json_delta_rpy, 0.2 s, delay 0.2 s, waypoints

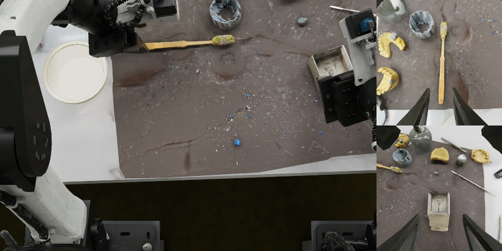R 251 -170 68, 60 20 -78, 31 -95 0, 81. L 329 146 44, 4 -45 -89, -100 -9 1, 40. Camera -2 10 836, 23 7 -97, 0 -100 -7

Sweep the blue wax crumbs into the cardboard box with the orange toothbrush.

{"right": {"position": {"x": 0.2, "y": -0.1, "z": 0.2}, "rotation": {"roll": 0.1, "pitch": 0.2, "yaw": 0.2}}, "left": {"position": {"x": 0.2, "y": -10.1, "z": 4.9}, "rotation": {"roll": -2.6, "pitch": 0.1, "yaw": -1.8}, "grip": 0.42}}
